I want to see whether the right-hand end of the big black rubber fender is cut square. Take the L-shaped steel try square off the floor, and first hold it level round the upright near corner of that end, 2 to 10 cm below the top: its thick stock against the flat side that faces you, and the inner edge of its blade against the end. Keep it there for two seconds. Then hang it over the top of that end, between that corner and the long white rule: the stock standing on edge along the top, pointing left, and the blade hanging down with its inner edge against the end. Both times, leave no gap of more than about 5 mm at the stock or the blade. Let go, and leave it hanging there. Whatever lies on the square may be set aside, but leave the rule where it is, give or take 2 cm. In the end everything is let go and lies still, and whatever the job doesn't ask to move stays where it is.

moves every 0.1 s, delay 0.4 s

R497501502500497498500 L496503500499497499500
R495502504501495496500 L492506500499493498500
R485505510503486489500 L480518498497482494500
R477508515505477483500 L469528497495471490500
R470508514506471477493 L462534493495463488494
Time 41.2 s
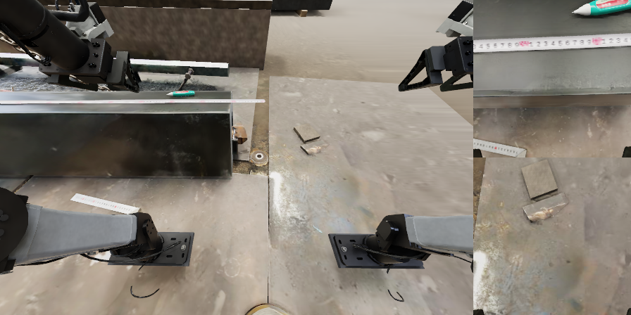C553 R603547333502588548600499497092 L430547336500587549600502496092

R468505512508469473493 L460536490495459487494
R466503510510469471493 L460538486495457486494
R466503509511469470500 L460538483496456486500
R464503505512470470494 L462539480496455487500
R463502503513470470500 L464539477496455487500
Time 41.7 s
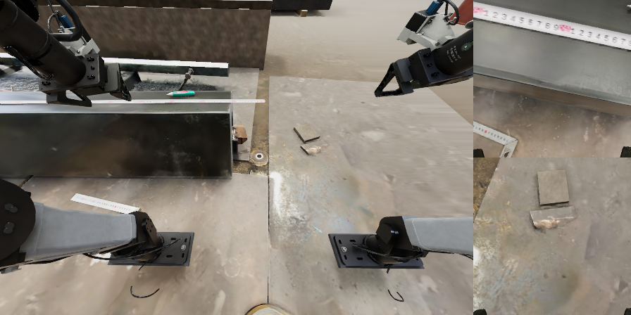C553 R592552340501586552596486522087 L420555335495590543597494524089

R461501499515471470494 L467539473496454488495
R460499496516471470500 L468539471497454488495
R459499491517472471494 L472539467497454489495
R458498488519472471500 L474539465497454489500
R458498481520473471494 L479539463497454490495
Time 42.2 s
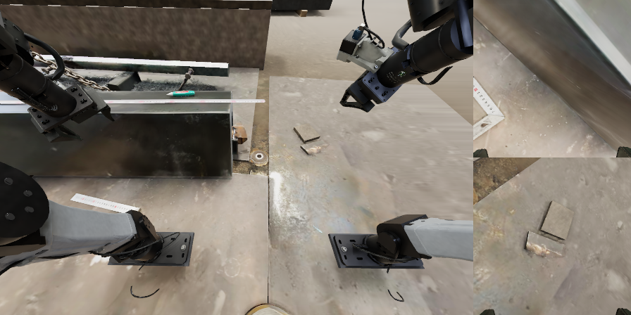C553 R572556345501576565567452556077 L404571328489594532567483572083

R458498477521474471495 L481539462497454490500
R460497470523475472493 L486538460497453490500
R461496466525476473495 L488538459497453491500
R465496458527477474493 L493538458497453491495
R468497454528478475495 L496537457496453491495
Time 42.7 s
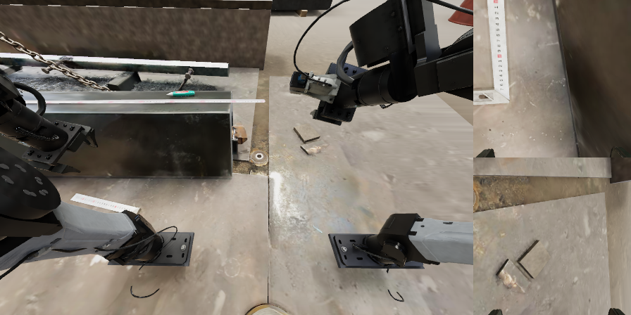C553 R548558340491561579519424562068 L392587314488597521514481597076

R475498447529479475492 L501536457496453491495
R480499442530480476494 L503536457496454492500
R490500440530483478492 L508535457496454492495
R497500442530485480494 L512534458496453492500
R505499460524492485500 L516532461495454493500
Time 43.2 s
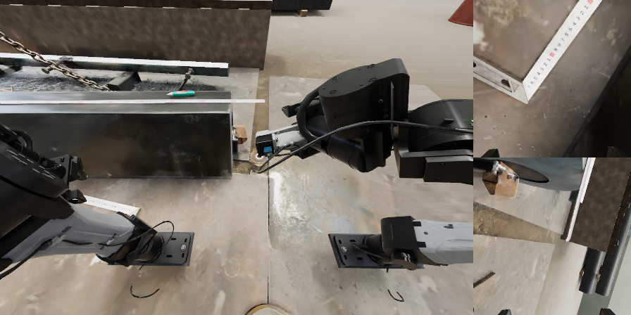C553 R525561322470540587474409533056 L388602298492599511455487588070

R510497477518497488500 L518531463495456493500
R512494493512502493500 L515523472496466495500
R510492499507503497500 L511516480496475496500
R508493502505503500500 L506508489497485498500
R506494501503503501500 L503505493497491499500
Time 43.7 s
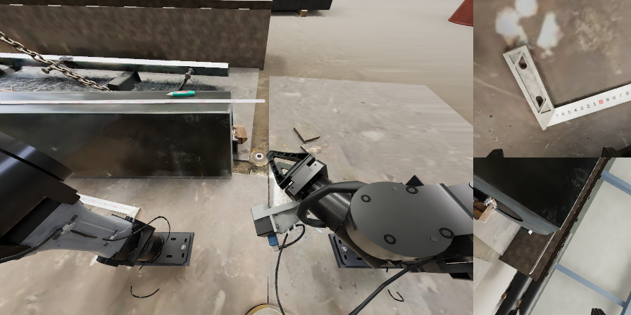C553 R515564296450520584450414491047 L391616281499600504413497549065

R506495501502502500500 L502503495498494500500
R505495500 L502503495498495500500
R504495501 L502503495498496500500
R502497500 L501503496498497500500
R501498500 L501502496
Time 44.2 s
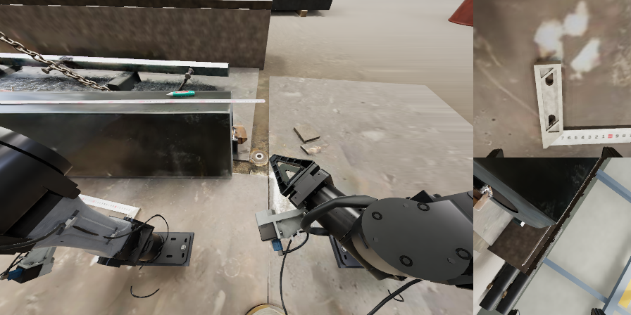C553 R517563295451517585446417485047 L394621276503600502404502527065

L500501497
hold
hold
hold
hold
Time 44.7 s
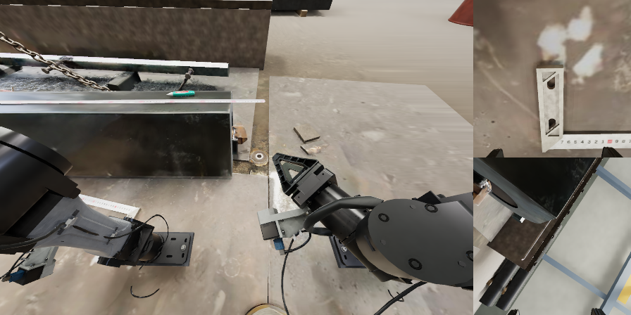C553 R518562295452516586446417485047 L394621275502600501403502524065

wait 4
L501511501500500500494
L502523502500500500494
L506534503500500498490
L507535503500500497493
L507531503
L506525504
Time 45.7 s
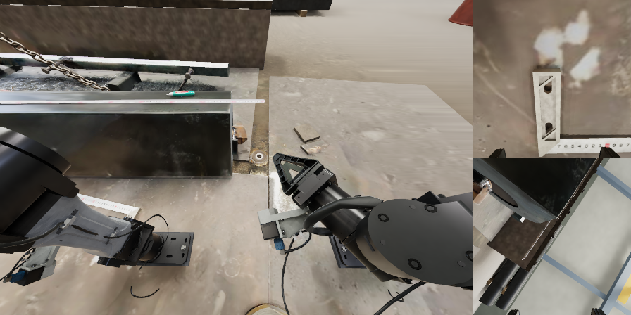C553 R518563295452516586446417485047 L393624274501600500403501523061

L505515504
L504512504
L502511504
L502512504
L503511503
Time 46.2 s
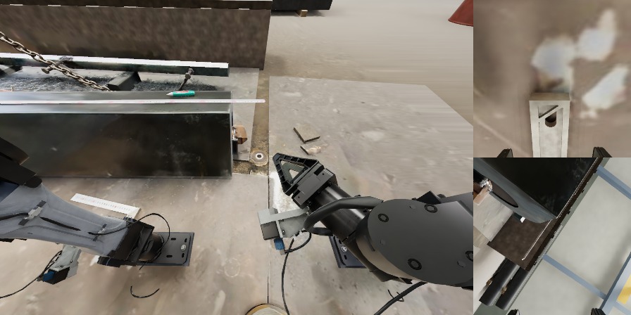C553 R518563295452516586446417485047 L395637274502600500402502522053

L502509503
L502506503
L502505503
L501507503
L502508503
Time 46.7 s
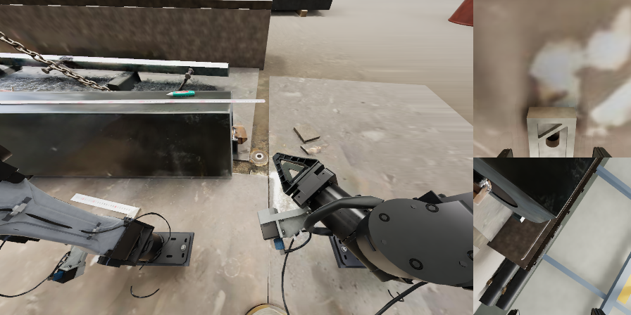C553 R518562295452516586446417485047 L395642275502600500402502522053

L502505503
L502502503
L500500504
L500500504
L500500503
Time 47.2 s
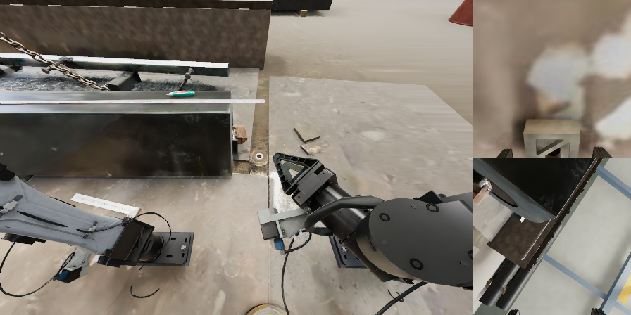C553 R518562295452515586446417485047 L395645275503600500402503522053

L500500503
L500500503
L500500503
hold
hold
hold
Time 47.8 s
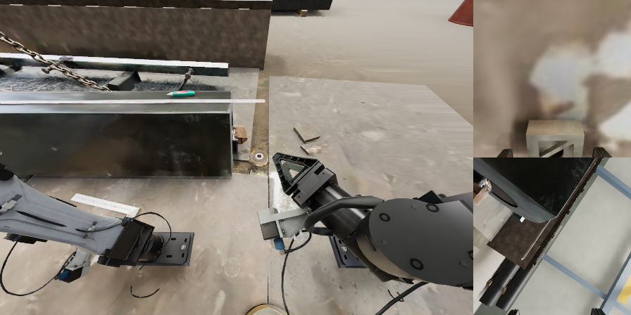C553 R518562295452515586446417485047 L396645275503600500403503522053

hold
L499500501500500500460
L499500501500500500460
L499500500500500501468
L499499500500500501470
L499499500500500500470
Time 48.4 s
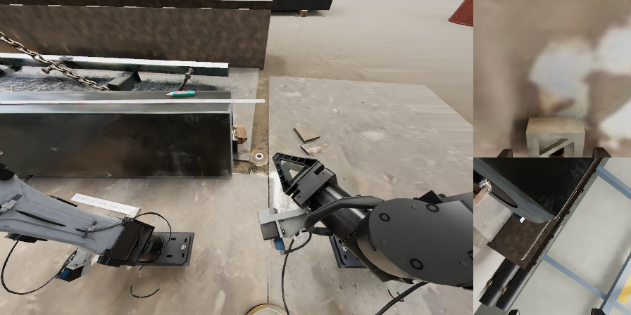C553 R518562295452516586446417485047 L396646275503600500403503523042

L499500500500500500470
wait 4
L499493500
L499486500
L497464505502499503490
L494445509504499505490
L486432520509497512490
L480428529513496517490
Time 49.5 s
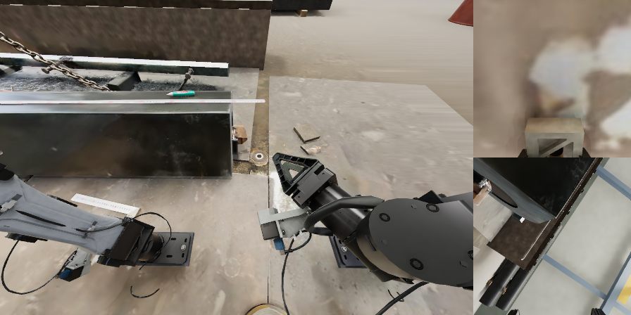C553 R518562295452516586446417485047 L396645275504600500403504522030

L488427535517497519490
L495428537519497519490
L501428539521501520490
L505427541522505521490
L514430543523512519490
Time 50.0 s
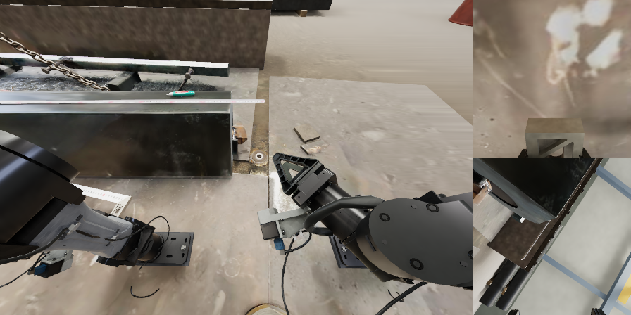C553 R518562295452516586446417485047 L398623279499600505402498522030

L522434545523517517490
L534443546522523511490
L543450545519527506490
L551458541516531501490
L556463537513533498490
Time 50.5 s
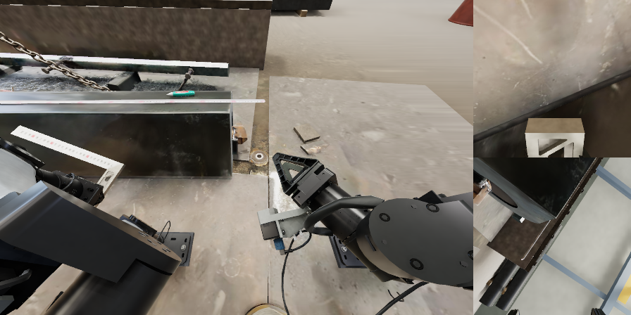C553 R518562295452516586446417485047 L403596294477592531409468528030

L560467531510533496490
L562470528508534495490
L564473523505534494490
L565475520503534494490
L568475516502534494490
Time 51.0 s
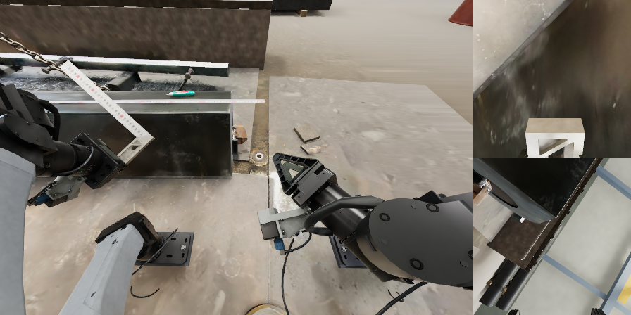C553 R518562295452516586446417485047 L423581310493583555431456557030

L570476514501534494490
L572477511501533495490
L574478510501532495490
L575481505501531496490
L575482501501530496490
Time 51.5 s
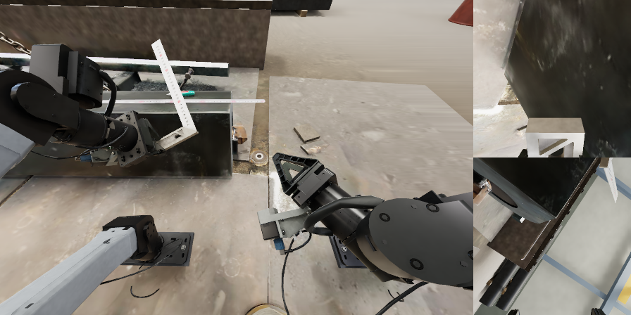C553 R518562295452516586446417485047 L451575318527583549466460585030

L573485495501527496490
L570488492500525497490
L552488492501518497490
L536487496502512496490
L518486499503506495490
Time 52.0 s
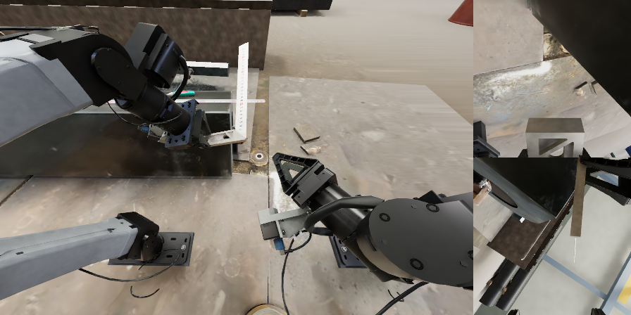C553 R518562295452516586446417485047 L482573319546585526510467594030

L511485502503503495490
L507485502503502495490
L507485502503502495490
L506485502503502495490
L506485502503502495490
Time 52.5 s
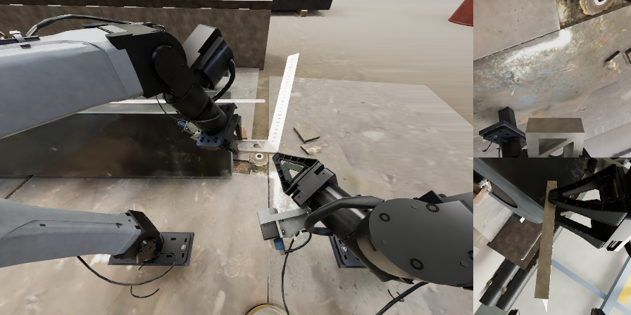C553 R518562295452516586446417485047 L498575316549586513529469591030

L505488502502501496490
L503492501502501498490
L501495500
L500497500
hold
hold
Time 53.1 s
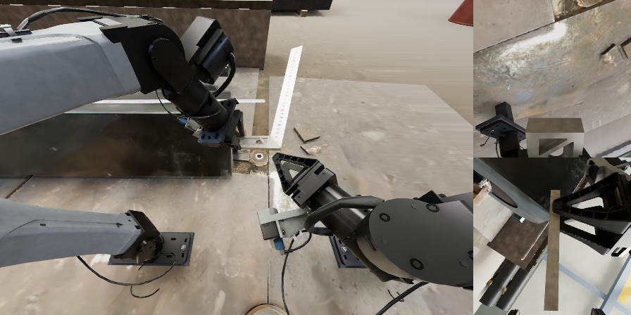C553 R518562295452516586446417485047 L500572316552584514529467590030

R496501506500500501500
R493502512
R487506522501499501490
R485513527502499497490
R485520525502497493495
R490524516502496490500
R494522516502498491500 L499501498
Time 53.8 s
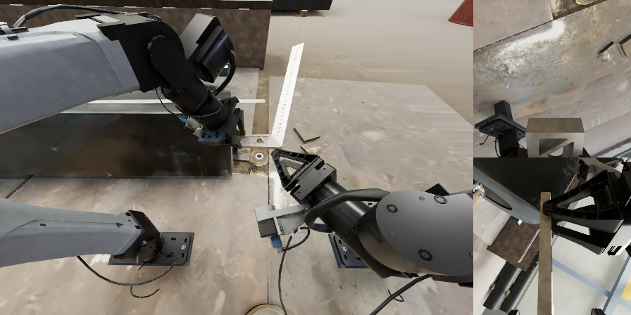C553 R516560297451513586452413486044 L500571317552584514529467590030

R496519517502500492500 L499502497
R498519518501501493500 L499502497
R500517518502503493500 L499503497
R502514518502504495500 L500503496
R505512517502505495500 L500503496
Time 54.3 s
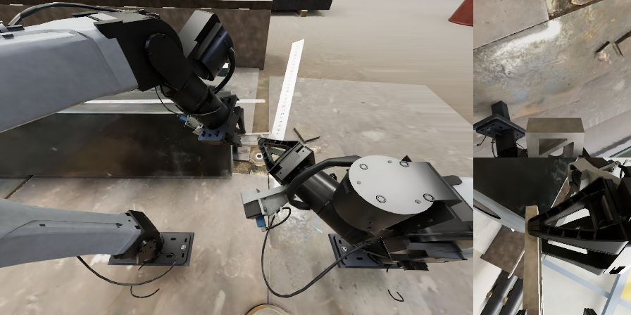C553 R510560304447512584455412484037 L500570317553584516528465589030

R506511518502505495500 L501503496
R506510519502506495500 L501502496
R506510521502507495500 L501503496
R508508520502508496500 L501502497
R509506518502508496500 L501502496
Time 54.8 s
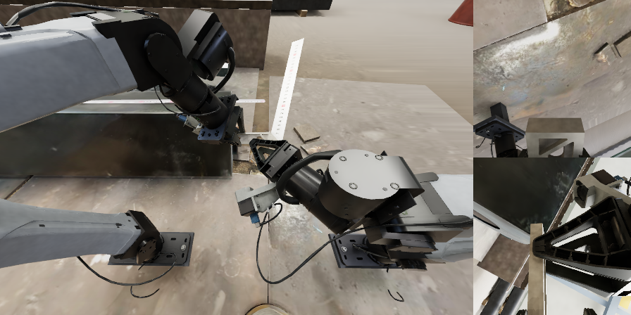C553 R507563306444513582454413482037 L500570318552584517528464589030

R506504510502505497500 L500501503
R505504508502504497500 L497502506
R505504508502504497500 L497502506501497501490
R505504508502504497500 L497503506501497501490
R504505506502503497500 L497502505501497501490
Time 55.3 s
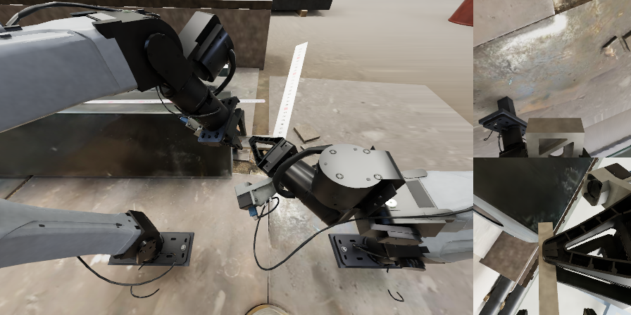C553 R507564309446514583452414483037 L501570315554583512531467589030

R503504504 L497502504
R502504502 L498501503
R501504501 L498501502
R501504500 L499500501
R501504500
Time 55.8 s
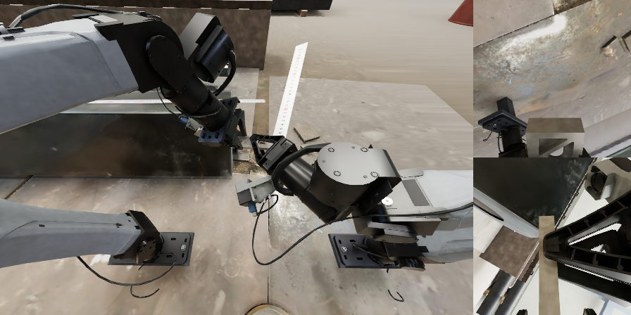C553 R508564311449513585451415483037 L501571315554583513531466589030

R501503500
R501504499
R501504499
R500503499
hold
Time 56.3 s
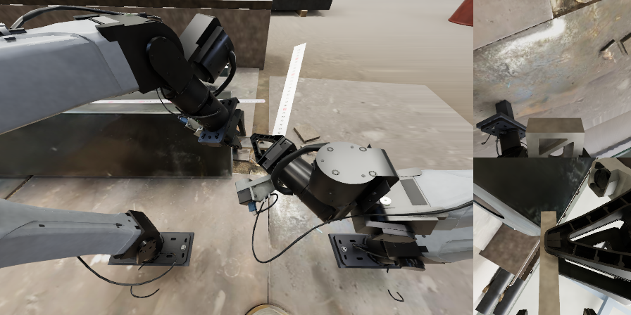C553 R508564311449513585450415483037 L501571316553584514530466589030

hold
hold
R500500499499500500463
R500500500499500500463
R500500500499500501489
R499499499500500501490
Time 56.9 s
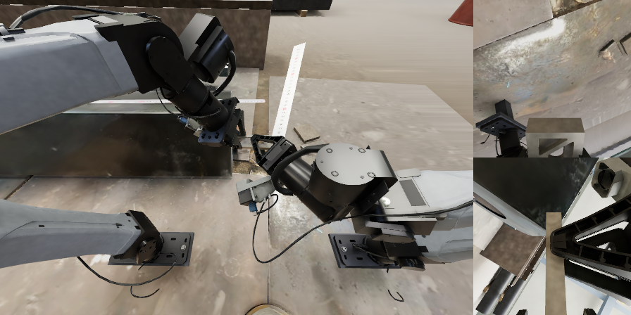C553 R508565311450513585449416483037 L501571316553584514529466589030

R499499499500500501490
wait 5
L500500500500501500528
L500500500500501500528
L500500500500501500523
R501498500
R501498500
R501498500
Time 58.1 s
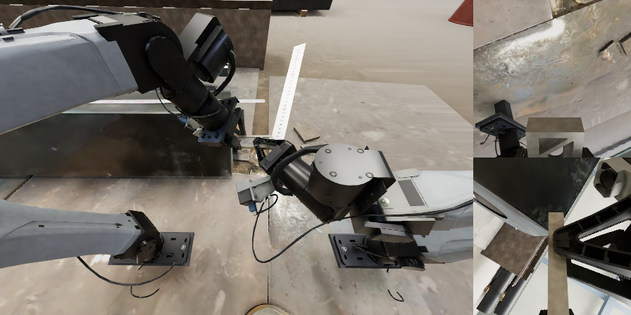C553 R508566312450514585449416484011 L500571316553584515529466589045

R501498500 L497495499
R501498500 L493489498
L484473496502501502500
L478459496506503502500
R502502504499499502490 L479459500516509507500
R503506507497499504490 L482468504523514513500
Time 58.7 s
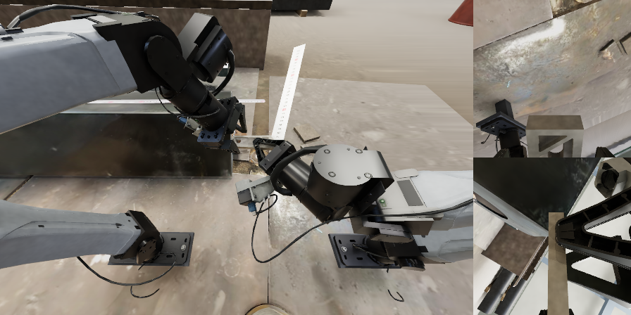C553 R508566312450514586449415484011 L500571316553584514530467590057

R506519516492497511490 L482480508527517521500
R508529523488496518490 L481485510530519526500
R503542523484491520490 L480482512532519528500
R494553519480486519490 L477479514533519530500
R477551513480479518490 L475474514533518531500
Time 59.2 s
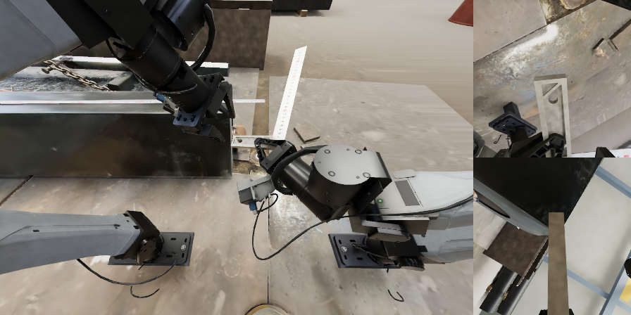C553 R510567313451513586452414485011 L492557314548585520539459582057

R463542508482475518490 L474471514533518532500
R451522504488471518490 L474468514532516533500
R446508503493470517490 L473466513531515533500
R452493501497475515490 L477472512525510527500
R461485499500480513490 L481478510519507521500
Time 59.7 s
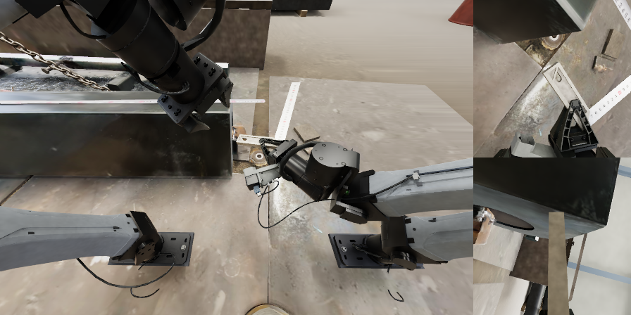C553 R513581326444511582478402498011 L487550317531585542571450549057

R475489496500486508490 L487486507512503514500
R483493498500490504490 L491491504507501509500
R489494499500493503490 L494494503505500506500
R490493501500495503490 L496495502504500504500
R491493501500496502490 L497495502503500503500
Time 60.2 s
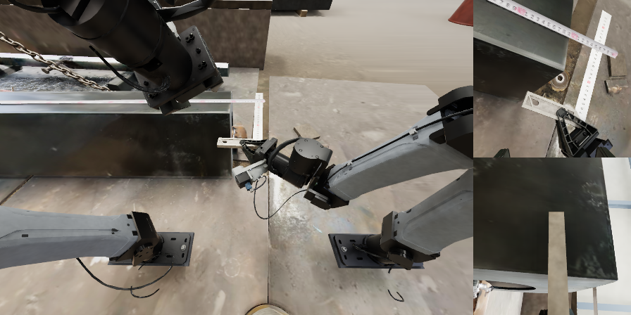C553 R500585329424503565496400501011 L481541319517576563590463521057

R491494502500497502490 L497496501503499503500
R493496501500497502490 L498496501502499502500
R496500501 L498498501
hold
R499498500
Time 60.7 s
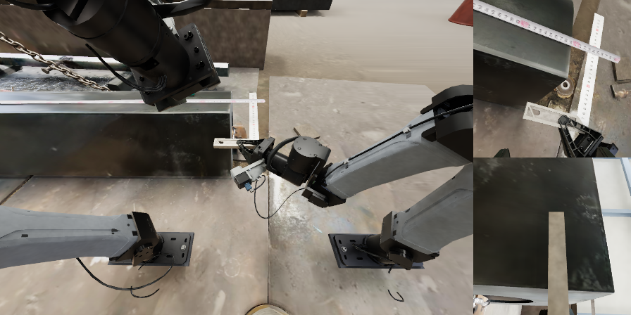C553 R498584328421502561499400501011 L480539320514574566592466519057

R500498500
hold
L501501500
L501501500
L502502500
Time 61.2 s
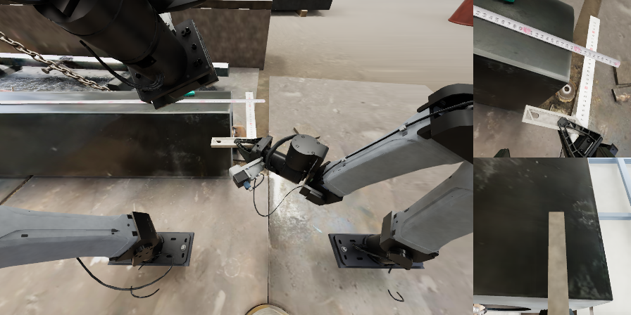C553 R496584328419501559499400501011 L479538320512573567593467519057

L501502500
L501501500
hold
R495499503
R490499506
R479499510
R475504512499499499490
R477506510
R480506508
R483505506
R485505506499498499490
R488506504
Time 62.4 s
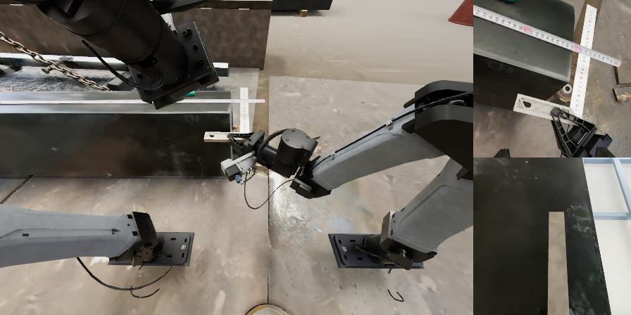C553 R490582333419499559501400500011 L479539320512573567593468519057

R490507504
R492507504
R493506505
R495506505
R496507506
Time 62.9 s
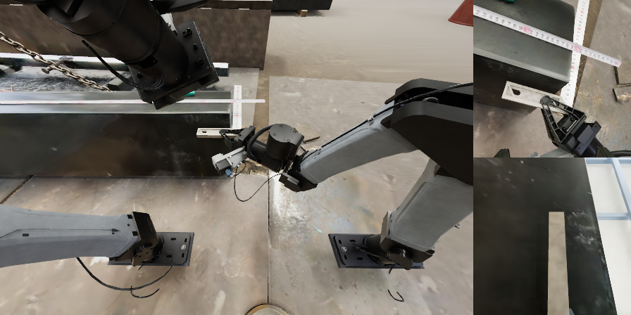C553 R485582336419499559502400500011 L479539320512573567593468519057

R496507505
R496507504
R496507504
R496507504
R496507504
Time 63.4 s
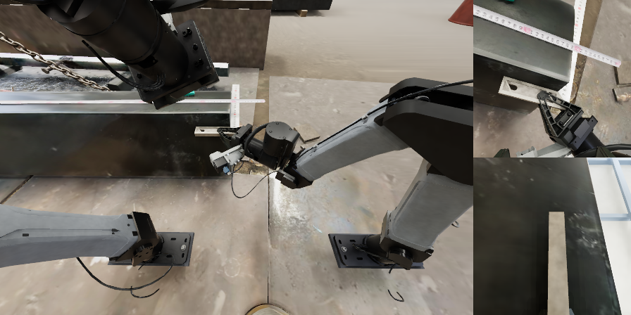C553 R483582338419499559502400500011 L479539320512573567593467519057

R496507504
R496507504
R496507504
R496507504
R496507504
R496507504
R496507504
R496507504
R496506504
R498504502499500499490
R499502501
R499502501
R499502501
R499502501
R499502501
R499502501
R499502501
R499502501
R499502501
R499502501
R499502501
R499502501
R499502501
R499502501
R499502501
R499502501
hold
R499502501
R499502501
R499502501
R499502501
hold
hold
hold
hold
R499502501
R499502501
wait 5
R501503500
R504504499
R515505496499502499490
R527507493498504499490
R544505489496503499490
R554495487496502501490
R558486485495499503490
R556487481494496503490
R541494481494494501490
R526499482495494501490
R512503485497495500490
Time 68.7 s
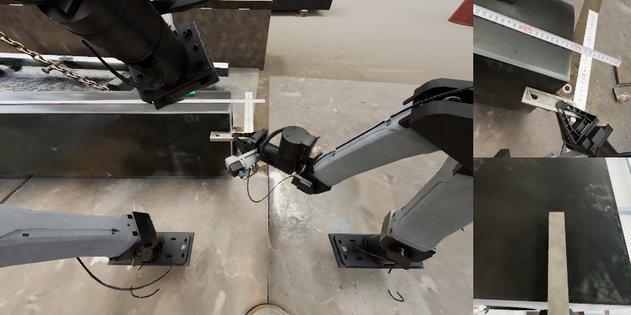C553 R497585336422504562499400505011 L479539320512573567593467519057

R507505488498496500490
R505505490498497499490
R505505492
R505504492
R505503493
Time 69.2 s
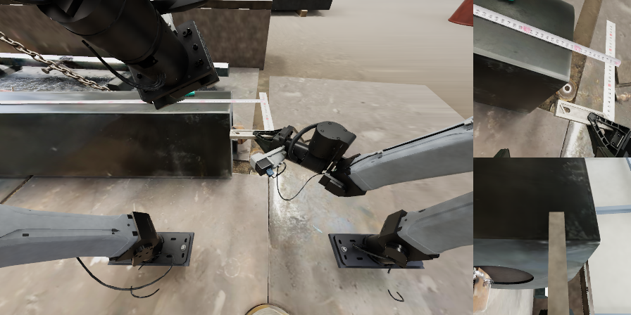C553 R510581333420505560502401510011 L479539320512573567593467519057

R504502495
R502502497
R501502498
hold
hold
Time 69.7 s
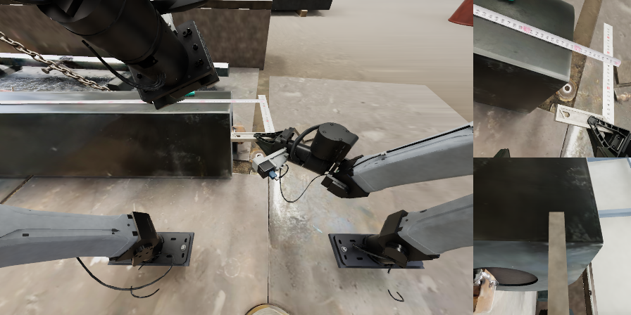C553 R511581331419506558501401512011 L479539320512573567593467519057

hold
R500497500498500500490
R501495499495500500490
R502487499487500501490
R502478499481501502490
R500464502478501505490
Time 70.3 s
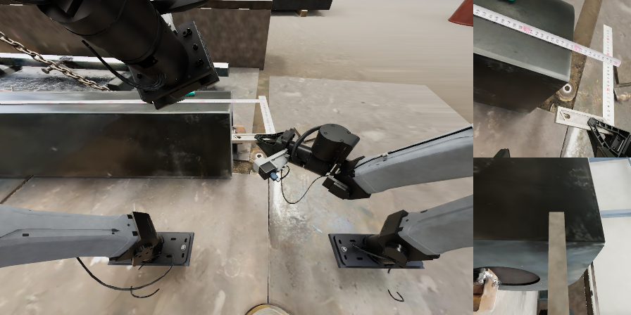C553 R511582331419507558500401513011 L479539320512573567593467519057

R497451505478501509490
R495450507476501509490
R494455508474501508490
R493456509473500508490
R492456509473500508490
